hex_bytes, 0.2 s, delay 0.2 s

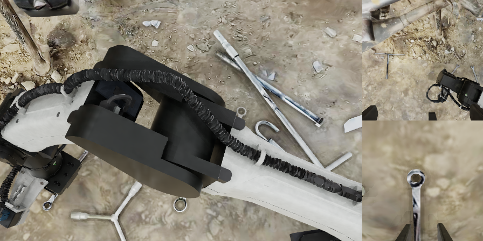R -218 671 189, -7 100 -2, -88 -5 48, 27. L -364 189 220, -6 88 47, 99 0 13, 94. Camera 698, 3 90 43, 100 -3 0

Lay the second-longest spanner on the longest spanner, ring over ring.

7FA8007FF7ED7F8803B36800800800800800800000
